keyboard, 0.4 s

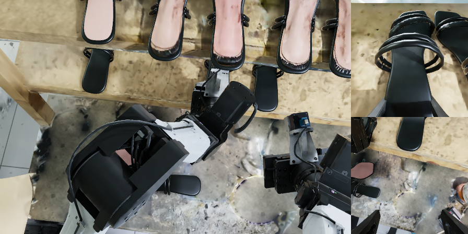R 228 769 190, -7 82 57, 99 0 13, 84. L 96 813 369, 12 60 79, 99 -1 -14, 49. Camera 1069, 0 94 34, 100 0 0

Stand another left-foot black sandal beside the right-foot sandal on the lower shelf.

L> z31
